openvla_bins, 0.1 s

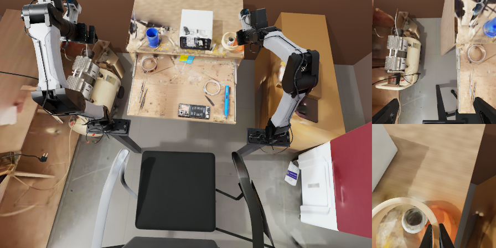R 273 -446 1026, -22 -37 90, 95 -28 11, 10. L -410 -345 808, 1 -16 99, 100 7 0, 95. Camera 985, 1 -30 -95

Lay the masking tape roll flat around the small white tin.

128 128 128 128 128 127 0 128 128 128 128 128 128 255
